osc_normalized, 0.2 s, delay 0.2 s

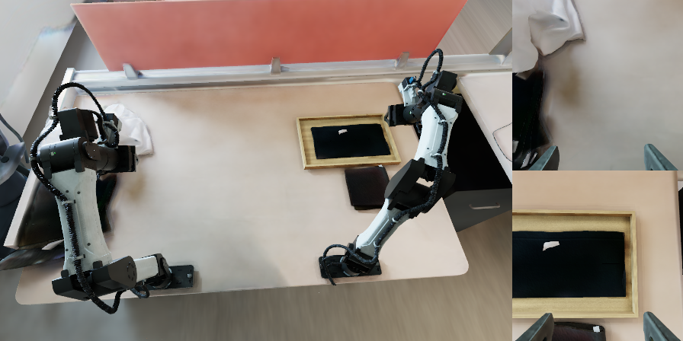R 444 -509 230, 53 -2 -84, 0 -100 3, 69. L 279 355 311, 47 1 -88, -1 -100 -2, 65. Camera -117 10 956, 47 -3 -88, -6 -100 0

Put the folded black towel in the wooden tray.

[0.001, 0.000, 0.002, -0.001, 0.004, 0.000, -0.49, 0.000, 0.000, 0.000, 0.000, 0.000, 0.000, -0.41]
